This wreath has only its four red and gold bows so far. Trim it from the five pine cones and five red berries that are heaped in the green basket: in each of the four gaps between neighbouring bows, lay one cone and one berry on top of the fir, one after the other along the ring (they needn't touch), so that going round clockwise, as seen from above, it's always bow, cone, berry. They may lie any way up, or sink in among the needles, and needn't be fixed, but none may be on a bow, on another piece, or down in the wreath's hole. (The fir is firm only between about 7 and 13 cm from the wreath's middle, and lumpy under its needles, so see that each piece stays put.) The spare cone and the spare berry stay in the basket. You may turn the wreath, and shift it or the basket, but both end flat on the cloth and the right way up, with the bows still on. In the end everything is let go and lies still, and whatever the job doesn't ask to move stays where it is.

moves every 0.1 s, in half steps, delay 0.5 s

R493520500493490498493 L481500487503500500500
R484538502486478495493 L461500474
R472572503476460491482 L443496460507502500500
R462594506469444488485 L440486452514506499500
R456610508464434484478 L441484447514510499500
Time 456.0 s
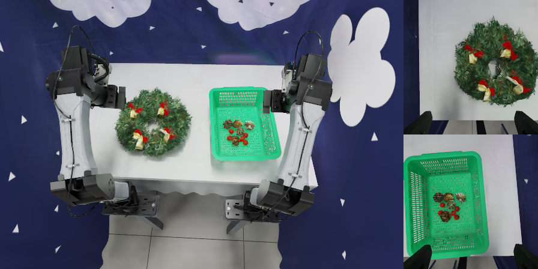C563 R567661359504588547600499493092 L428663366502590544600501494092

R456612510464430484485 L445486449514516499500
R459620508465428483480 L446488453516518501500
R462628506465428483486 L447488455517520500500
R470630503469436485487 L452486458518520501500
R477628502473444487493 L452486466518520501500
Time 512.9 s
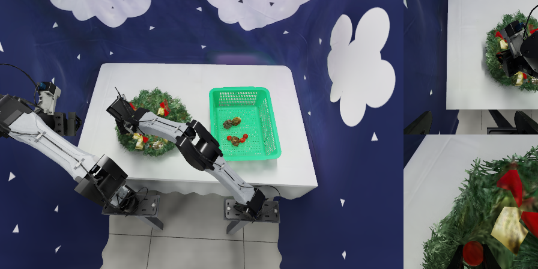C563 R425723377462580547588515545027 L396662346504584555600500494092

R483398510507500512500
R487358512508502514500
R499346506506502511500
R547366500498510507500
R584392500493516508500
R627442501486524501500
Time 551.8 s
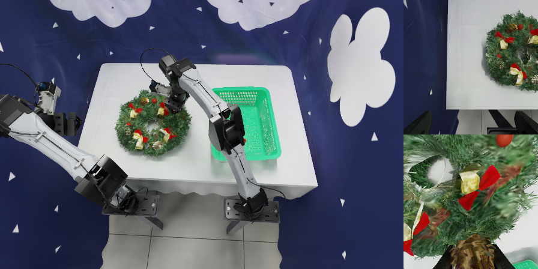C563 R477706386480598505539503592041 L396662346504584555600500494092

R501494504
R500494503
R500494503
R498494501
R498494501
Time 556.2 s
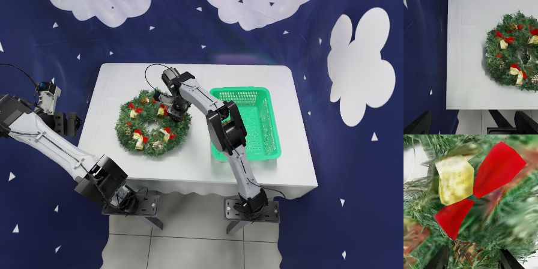C563 R479721386484598506541501591053 L396662346504584555600500494092

R656496462489538488494
R662512460488540487493
R659516460489540486500
R658516458489538486495
R660512457491538484500
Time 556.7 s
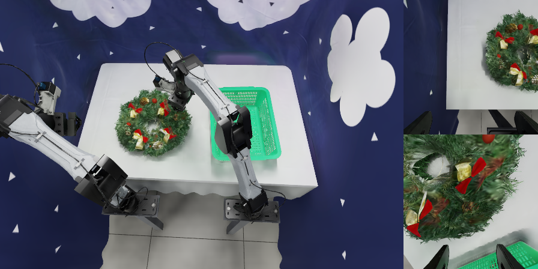C563 R485696384481598511546499589052 L396662346504584555600500494092

R658516455489538486495
R659522453488536484500
R640550457488534484500
R620576461488530484500
R581592475491520487500
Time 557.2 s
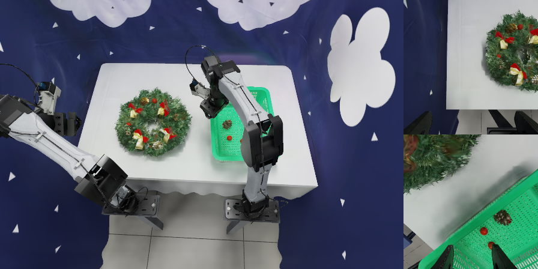C563 R517696372490599506568503573043 L396662346504584555600500494092

R551592482490514490500
R529572489491508492500
R518556491492506493500
R516536495492506493500
R516526495492504493500
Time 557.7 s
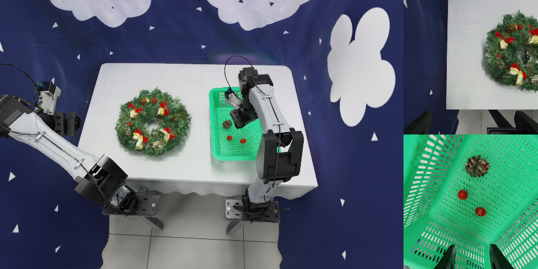C563 R544704364497600502585502552039 L396662346504584555600500494092

R516520498492504493500
R515520497492502493500
R515520497494502495500
R515520497494502495500
R513518498492502496500
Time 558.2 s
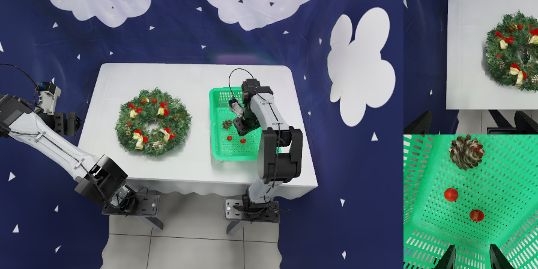C563 R547714362498600502587501549039 L396662346504584555600500494092

R509512498495502496500
R504506499
hold
hold
hold
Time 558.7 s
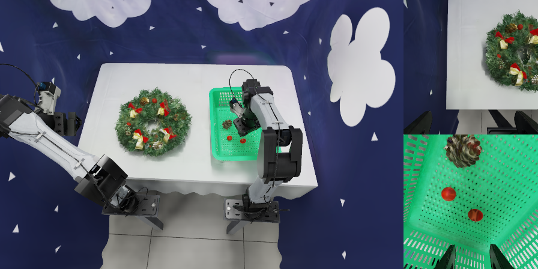C563 R548715362500600501588500548039 L396662346504584555600500494092

R501522502
R504544502
R503566498
R502576493
R500564493
R500550493
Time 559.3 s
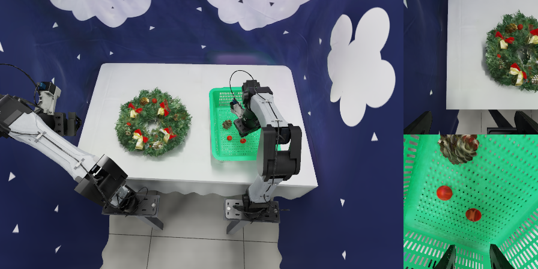C563 R549717362501600499588499548039 L396662346504584555600500494092

R499534496
R500528497
R499518496
R500510497
R499504498
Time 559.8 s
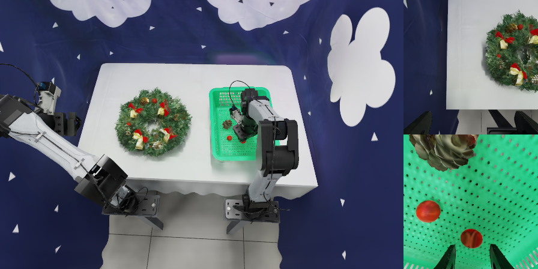C563 R550730362501600500588499547039 L396662346504584555600500494092

hold
hold
hold
R500502500498498501461
R500502500498498501461
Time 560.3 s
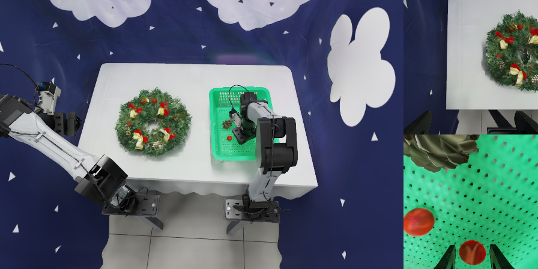C563 R550733362501600499588499547039 L396662346504584555600500494092

R500500500500498500475
R500500500500498500475
R500500500500498500475
R499460516506498501490
R498420531513498501490
R499374536516500501490
R498342538521500502490
R487326529521500502490
R475328526521500502490
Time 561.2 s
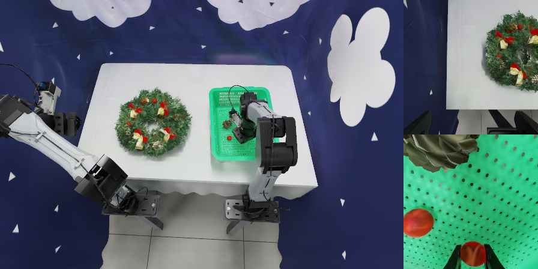C563 R550733361501600498588500547026 L396662346504584555600500494092

R433360524518502504490
R393388524518504507490
R358430520512506509490
R344464521507512510490
R337492518503516510490
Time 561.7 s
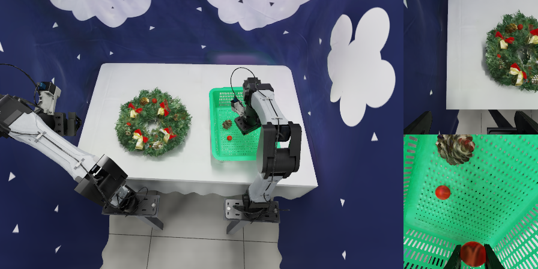C563 R550712363501600497588500547026 L396662346504584555600500494092

R336498514500518510490
R336494514501518512490
R336492514501518512490
R341494513503518510490
R346494514504518512490
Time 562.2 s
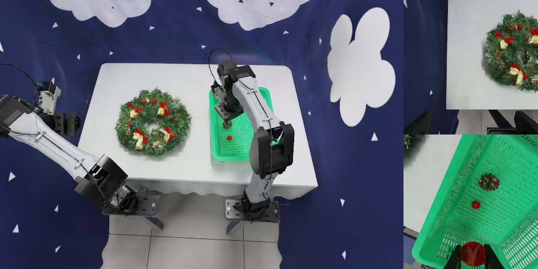C563 R527697367500600503586498551026 L396662346504584555600500494092

R374506511503516510490
R399518508504514509490
R438524503502512506490
R461520501502508506490
R477504502503506508490
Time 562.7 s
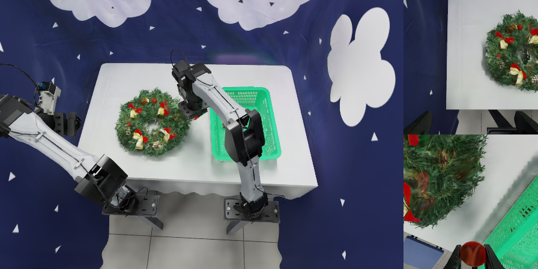C563 R494700371498600503588501548026 L396662346504584555600500494092

R486498495502504506490
R492498489
R492492489
R491488492
R490488493
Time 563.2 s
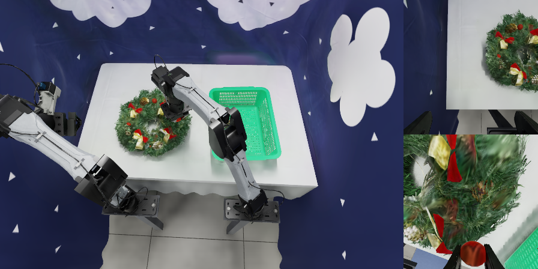C563 R479706373496600505590502544026 L396662346504584555600500494092

R490488493
R492488493
R495488496
R499488498
R500488500
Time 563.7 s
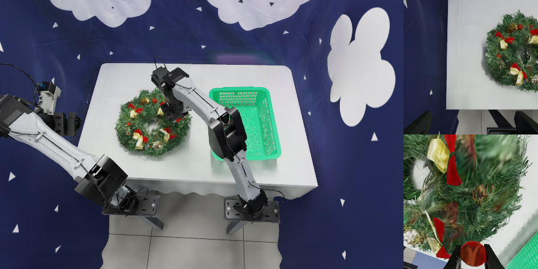C563 R479708373496600504590502543026 L396662346504584555600500494092

R500488500
R500490500
R500494500
hold
hold
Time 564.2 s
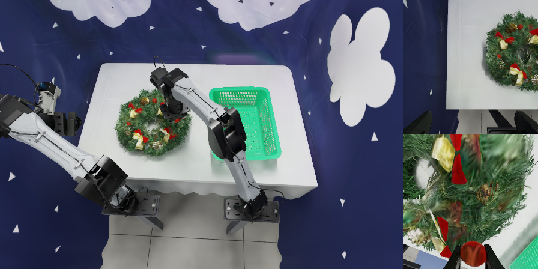C563 R478707372495600504591503542026 L396662346504584555600500494092

hold
hold
R493518510
R488532521
R490558520
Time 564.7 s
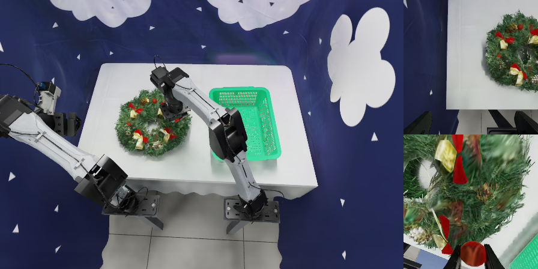C563 R478706372494600505591504542026 L396662346504584555600500494092

R493584515
R504598505491500492490
R509594496489500488490
R509578498490500490490
R509568498491500492490
R509556498491500492490
R509548498491500492490
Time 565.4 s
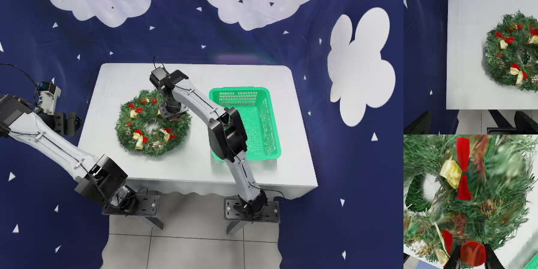C563 R475710375490599509590505542026 L396662346504584555600500494092

R507544500492500493490
R507542500492500493490
R509542498491500492490
R507534500492500493490
R504520499496500495490
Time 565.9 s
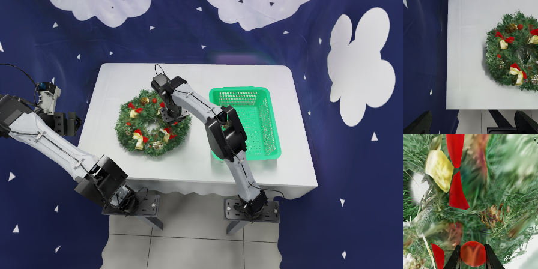C563 R475717375491599508591505542026 L396662346504584555600500494092

R503504500
hold
hold
hold
R501498502500500500514
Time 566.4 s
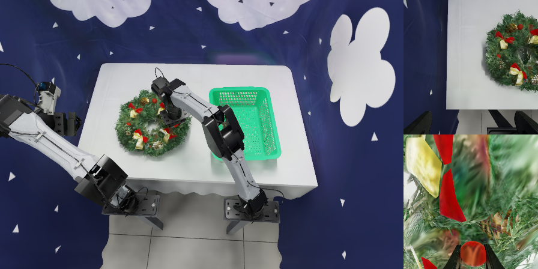C563 R476722374494600505591504542026 L396662346504584555600500494092

R501498502500500500514
R500498500500500500512
hold
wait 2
R493458510506500505500
R486418518512500509500
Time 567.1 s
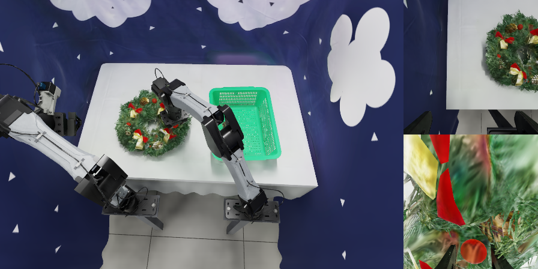C563 R476722374494600505591504542038 L396662346504584555600500494092

R481382519513500511500
R483362515513500511500
R494368489516496511500
R499382468517494513500
R512402429518490511500
R521404400524486512500
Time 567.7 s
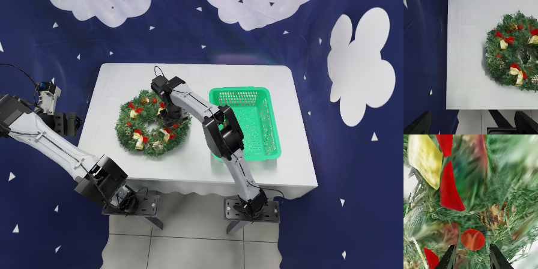C563 R476717374494600504591503542038 L396662346504584555600500494092

R525416389527484513500
R528430393526486511500
R528450410520490507500
R527464425516494505500
R522476449512498503500
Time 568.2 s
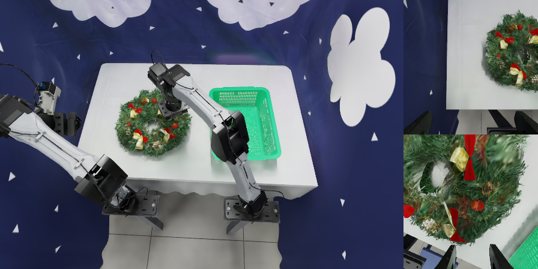C563 R477697368489599510589505545038 L396662346504584555600500494092

R518484464510500503500
R511488482507502502500
R506490491507502502500
R503488498507502502500
R503488498505502504500
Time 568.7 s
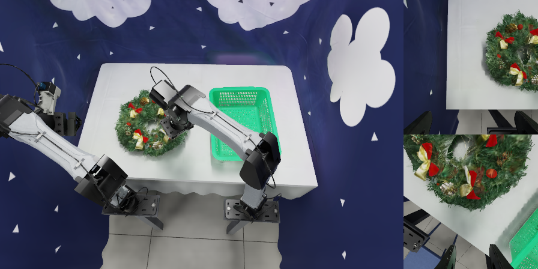C563 R482686348482596520583504556038 L396662346504584555600500494092

R503488498506502505500
R503488498506502505500
R503488498505502504500
R502492499
hold
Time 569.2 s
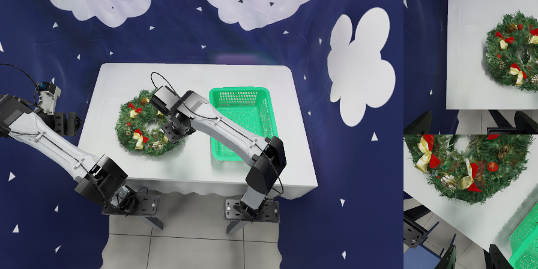C563 R483686345483596521582502557038 L396662346504584555600500494092

hold
hold
hold
hold
hold
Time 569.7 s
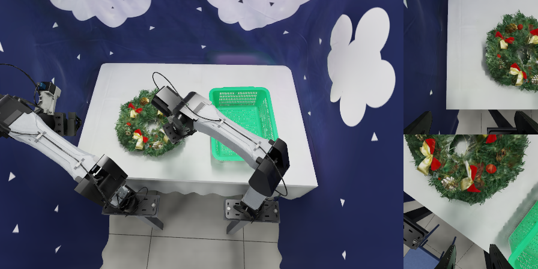C563 R484684345481595524583502556038 L396662346504584555600500494092

hold
hold
hold
hold
hold
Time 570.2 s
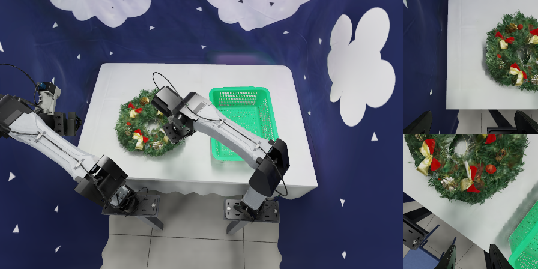C563 R484685345481595524583502556038 L396662346504584555600500494092

hold
hold
hold
hold
hold
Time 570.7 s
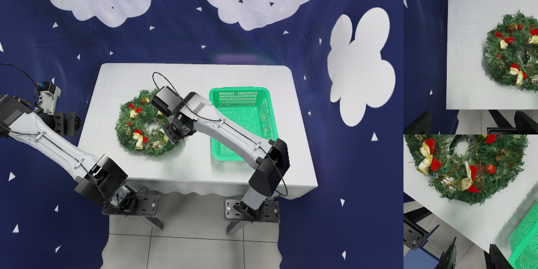C563 R484685345481595524583502556038 L396662346504584555600500494092

done
